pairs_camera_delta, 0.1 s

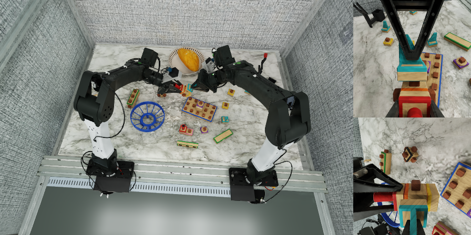R 77 -137 854, -66 14 73, 73 35 59, 5. L 12 -134 881, 88 30 36, -17 92 -35, 31. Camera 865, 0 -46 -89

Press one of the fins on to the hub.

R: position x=+3 y=+3 z=-1 rotation rx=+0.1 ry=+1.3 rz=+0.7 grip=-5 | L: grip=-31
